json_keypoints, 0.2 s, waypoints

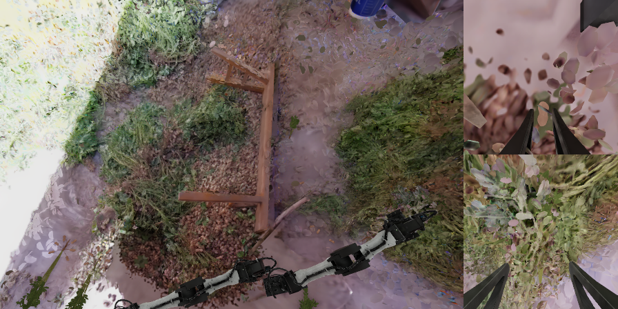R 155 -979 298, 19 -75 -63, -97 -24 0, 90. L 82 -226 8, -2 -33 -94, -100 6 0, 27. Camera 70 -101 1520, 44 -8 -89, -18 -98 0
{"right": {"points": [132.7, -889.6, 373.8, 208.7, -966.1, 297.8, 102.3, -992.9, 297.6]}, "left": {"points": [85.0, -186.4, 121.0, 58.7, -225.0, 8.0, 105.7, -227.9, 7.9]}}

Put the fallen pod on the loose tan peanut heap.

{"right": {"points": [132.8, -890.1, 376.4, 209.1, -967.1, 301.0, 102.2, -993.9, 300.8]}, "left": {"points": [85.0, -186.4, 121.0, 62.1, -225.2, 8.0, 102.3, -227.7, 7.9]}}
